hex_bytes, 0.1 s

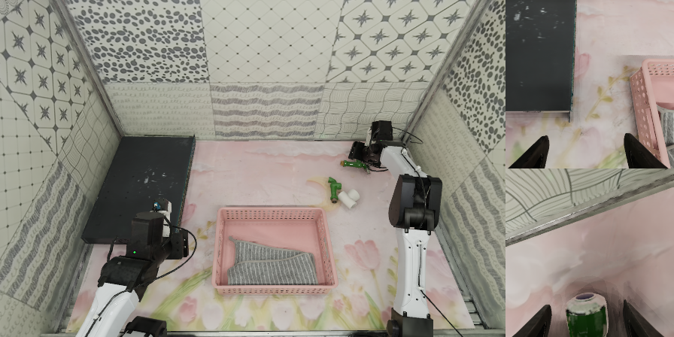R 421 858 761, -1 80 60, 95 20 -25, 67. L -214 739 364, 6 73 68, 100 -8 0, 69. Camera 886, 0 78 63, 100 -1 0

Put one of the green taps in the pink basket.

7F68048188018087FF407800800800800800800377
